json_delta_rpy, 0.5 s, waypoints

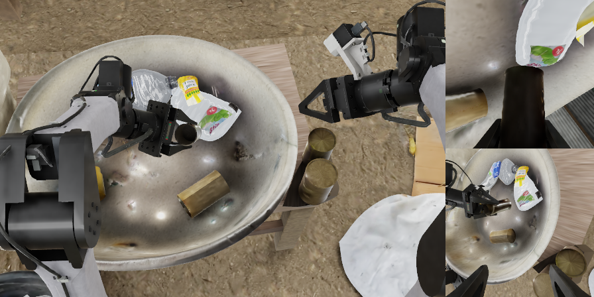R 397 -126 257, 25 67 -70, 47 -71 -52, 69. L 416 114 120, 23 -69 -68, 83 -23 51, 44. Camera -2 20 863, 46 3 -89, 2 -100 -2

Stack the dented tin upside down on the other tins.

{"right": {"position": {"x": 38.5, "y": 51.1, "z": 11.5}, "rotation": {"roll": 16.3, "pitch": 10.0, "yaw": -1.6}, "grip": 0.74}, "left": {"position": {"x": 13.6, "y": -3.2, "z": 35.9}, "rotation": {"roll": 4.7, "pitch": -22.8, "yaw": -7.2}, "grip": 0.00}}
